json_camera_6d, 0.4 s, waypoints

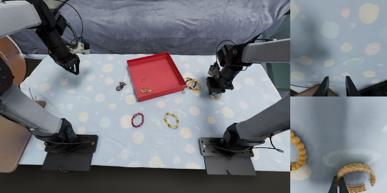R 332 -17 624, 0 51 86, 100 3 -2, 5. L -319 -115 560, 0 52 85, 81 50 -30, 29. Camera 548, 0 -50 -87
{"right": {"position": [0.332, -0.017, 0.624], "rotation": [0.039, -0.858, 0.512, 0.999, 0.031, -0.024], "gripper": 0.005}, "left": {"position": [-0.319, -0.115, 0.560], "rotation": [0.585, -0.692, 0.423, 0.811, 0.500, -0.305], "gripper": 0.029}}

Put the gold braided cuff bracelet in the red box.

{"right": {"position": [0.332, -0.034, 0.608], "rotation": [0.037, -0.859, 0.511, 0.999, 0.030, -0.023], "gripper": 0.000}, "left": {"position": [-0.319, -0.115, 0.560], "rotation": [0.585, -0.693, 0.422, 0.811, 0.499, -0.306], "gripper": 0.030}}
